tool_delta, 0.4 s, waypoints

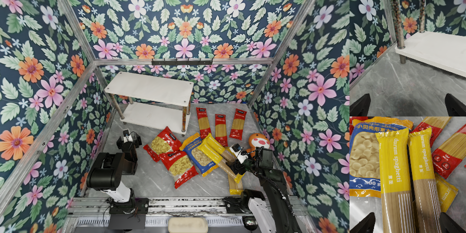R 316 773 314, -40 71 58, 80 -4 60, 79. L -304 792 479, -34 20 92, 94 8 33, 95. Camera 897, -1 78 63, 100 1 0

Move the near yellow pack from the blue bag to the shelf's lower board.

R463473521512496494499
